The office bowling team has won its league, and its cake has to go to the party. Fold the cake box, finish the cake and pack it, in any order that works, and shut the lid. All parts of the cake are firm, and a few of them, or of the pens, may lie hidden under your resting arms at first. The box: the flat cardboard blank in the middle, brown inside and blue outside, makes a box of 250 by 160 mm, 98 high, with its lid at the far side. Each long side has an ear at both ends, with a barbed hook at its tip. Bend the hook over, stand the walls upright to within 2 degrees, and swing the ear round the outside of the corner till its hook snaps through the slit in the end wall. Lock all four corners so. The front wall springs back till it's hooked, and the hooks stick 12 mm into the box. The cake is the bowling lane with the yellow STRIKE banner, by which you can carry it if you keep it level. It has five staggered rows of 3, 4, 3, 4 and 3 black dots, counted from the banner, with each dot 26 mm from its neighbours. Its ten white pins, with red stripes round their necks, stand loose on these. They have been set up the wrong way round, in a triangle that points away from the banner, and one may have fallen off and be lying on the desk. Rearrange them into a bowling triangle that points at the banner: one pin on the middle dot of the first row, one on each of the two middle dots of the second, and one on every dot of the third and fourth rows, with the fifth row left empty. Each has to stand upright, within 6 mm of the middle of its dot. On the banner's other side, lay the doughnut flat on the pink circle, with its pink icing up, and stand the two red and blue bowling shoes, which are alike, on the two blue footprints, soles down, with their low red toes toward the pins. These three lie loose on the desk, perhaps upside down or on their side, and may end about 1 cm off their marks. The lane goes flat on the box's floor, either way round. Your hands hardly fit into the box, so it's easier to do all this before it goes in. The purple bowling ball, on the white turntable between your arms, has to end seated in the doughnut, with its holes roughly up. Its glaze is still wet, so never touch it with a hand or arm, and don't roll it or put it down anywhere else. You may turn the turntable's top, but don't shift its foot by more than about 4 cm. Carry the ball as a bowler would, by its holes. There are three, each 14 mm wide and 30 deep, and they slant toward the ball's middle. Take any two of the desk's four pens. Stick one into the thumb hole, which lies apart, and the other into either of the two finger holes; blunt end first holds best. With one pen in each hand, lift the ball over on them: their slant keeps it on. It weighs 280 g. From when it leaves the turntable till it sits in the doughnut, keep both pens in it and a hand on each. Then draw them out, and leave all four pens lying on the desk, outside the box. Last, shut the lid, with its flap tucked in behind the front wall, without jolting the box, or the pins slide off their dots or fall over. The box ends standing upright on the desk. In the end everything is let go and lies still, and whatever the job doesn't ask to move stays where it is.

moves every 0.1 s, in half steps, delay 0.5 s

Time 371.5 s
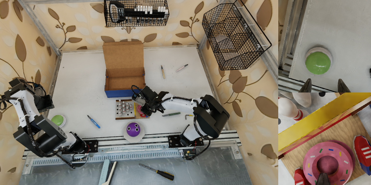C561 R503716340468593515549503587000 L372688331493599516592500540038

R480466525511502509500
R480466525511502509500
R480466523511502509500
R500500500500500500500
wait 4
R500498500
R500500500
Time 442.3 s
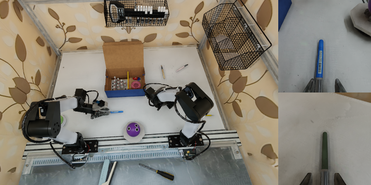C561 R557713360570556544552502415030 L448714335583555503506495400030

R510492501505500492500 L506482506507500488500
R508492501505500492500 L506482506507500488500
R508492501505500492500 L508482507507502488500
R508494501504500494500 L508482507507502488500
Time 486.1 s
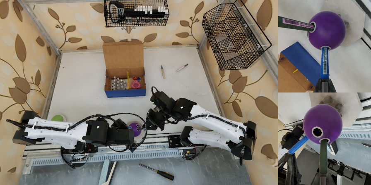C561 R503681300434568469571545446009 L477682303523586546435549442009

R492490501504498506492 L496486502
R492490501504498506492 L494486502
R492490501504498506492 L494486504
R492490501502498506492 L494486504
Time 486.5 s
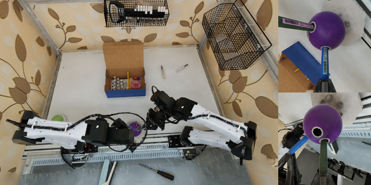C561 R503680300434568469571545446009 L477680303523585546435549442009

R492490501504498506492 L494486504
R492490501502498506492 L494486504
R492490501502498506492 L494486504
R494490502502498506492 L496488504
R494494502502500506492 L496490502
R494496502 L498494502
R494498502 L498496502
R494500504 L498498502
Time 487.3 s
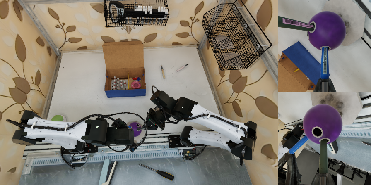C561 R503680300434568469571545446009 L477680303523586546435549442009

R494500504 L498498502
R494500502 L498498502
R494500502
R494500504
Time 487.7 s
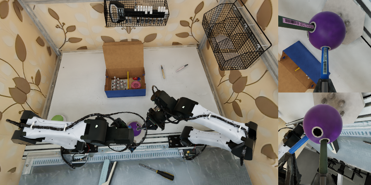C561 R502679300433567469571546446009 L477679303523586546435549442009

R494500504
R496500504
R496500502
R496498502 L500496502
R498496502500500500492 L502494502500500500491
R498490506 L502488506
R497486510 L501484510
R499480516 L501480516498502500491
R499478522496500500492 L503476520
R500474526 L502474526
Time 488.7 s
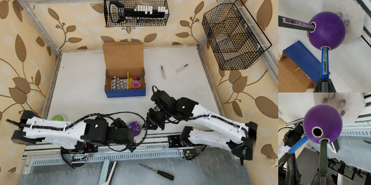C561 R502679300433567469570546446009 L477678303523586546434549442009

R500474524492496501492 L502474526
R503478522490496501492 L504478524496506502491
R505480520486496503492 L506480524494508502491
R507484518484496503492 L508484525494508502491
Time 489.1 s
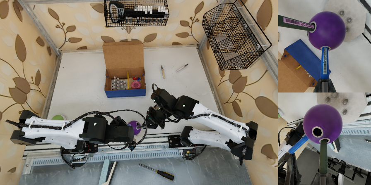C561 R502676302432568471570546446009 L476675305522586546435549441009

R509486517480498503492 L510488525492508501491
R509490517478498503492 L511494523492508501491
R509492515476500502492 L513496523490508501491
R509494513472500504492 L513498523490510501491
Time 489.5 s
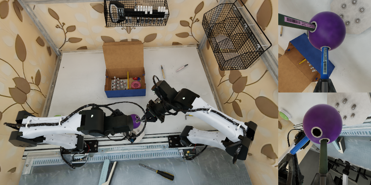C561 R501670309431567473568547443009 L476670312521585548437550441009

R509494511470500504492 L515502519490510501491
R510498497472498502492 L514506507490512501491
R509500491472498502492 L514508501490512501491
R509500487472498502492 L514508497488512501491
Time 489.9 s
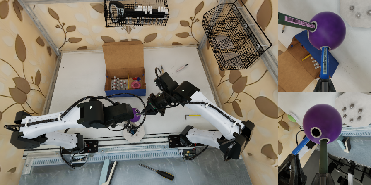C561 R502667316428565475564547439009 L476666319520585549438550439009

R509500489472500502492 L514508499488510501491
R507500484472498502492 L512510495488510499491
R507502482472498502492 L513512493488510499491
R507502482470498502492 L511512493488510499491
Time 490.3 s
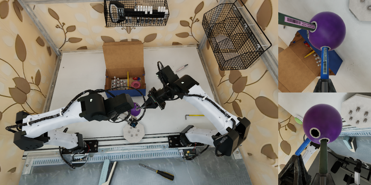C561 R502665322426562476560546434009 L476664325519584550439550439009

R507500480470498502492 L513512491488510499491
R507502478472496502492 L513512489488510499491
R508504474472496500492 L513514487486512501491
R508504472472496500492 L511516483486512501491
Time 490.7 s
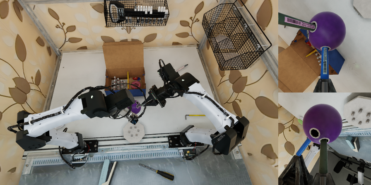C561 R502664325424561477557545432009 L477663328519585550439550439009

R506504468472494500492 L511516481486512499491
R506506466472494500492 L510516477486510499491
R506506466474494502492 L510518477486510499491
R506506466474494502492 L510516477488510499491
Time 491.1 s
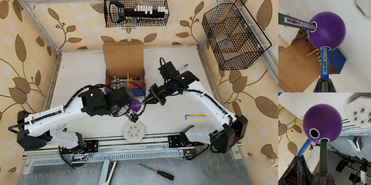C561 R502663328423560477555545430009 L477663329518584550439550438009

R506506466474494502492 L510516477488510499491
R506506466474494502492 L510516477488510499491
R506506466474494502492 L510516477488510499491
R506506466474494502492 L510516477488510499491
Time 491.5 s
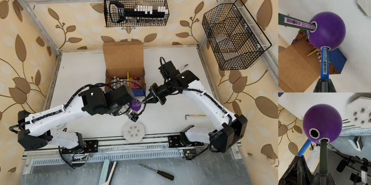C561 R503663328423560477555544429009 L477662330518585550439550438009

R504506468476494502492 L509516479488510501491
R502506470478494503492 L507516482490508501491
R500504476482494503492 L505514486492506501491
R499504478486494503492 L503512490494504502491
R499502480486494503492 L503510492496504502491
R499502482488496503492 L503510492
R499502482488496503492 L502510494
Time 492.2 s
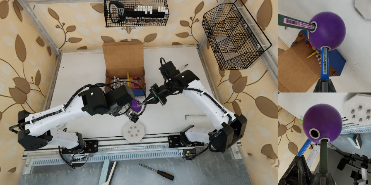C561 R503663327423559475555541427009 L478663329520586548438549438009

R499502482488496503492 L502510494
R499502482488496503492 L502510494
R499502482488496503492 L502510494
R499502482488496503492 L502510494
